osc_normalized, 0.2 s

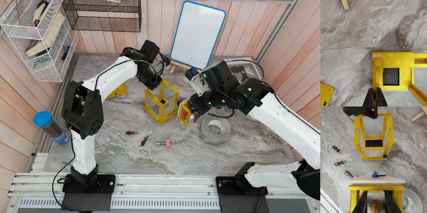R 245 -88 259, 44 40 -81, 66 -75 -1, 20. L 405 54 159, 31 -30 -90, -74 -67 -4, 4. Camera -151 41 839, 54 -2 -84, 1 -100 2

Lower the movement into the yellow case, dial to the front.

[0.000, 0.000, 0.000, 0.000, 0.000, 0.000, 1.00, 0.002, 0.003, 0.000, 0.005, 0.005, 0.001, 1.00]
